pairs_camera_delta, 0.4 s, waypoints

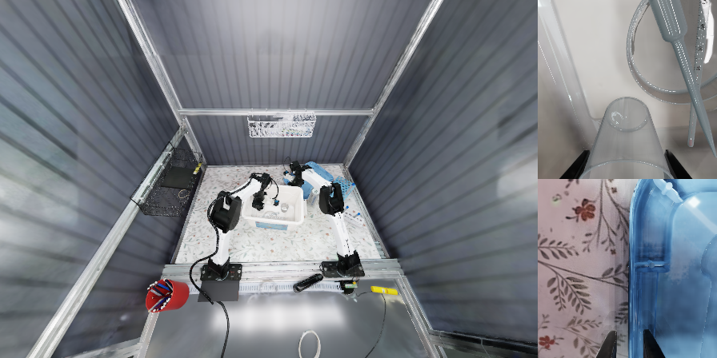R 169 71 1075, -13 49 86, 80 -47 38, 20. L -54 167 946, 1 63 77, -23 75 -62, 53. Camera 902, 0 -63 -77

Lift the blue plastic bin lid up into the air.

R: position x=+1 y=+1 z=+1 rotation rx=-0.7 ry=+0.3 rz=-0.2 grip=-20 | L: grip=+22
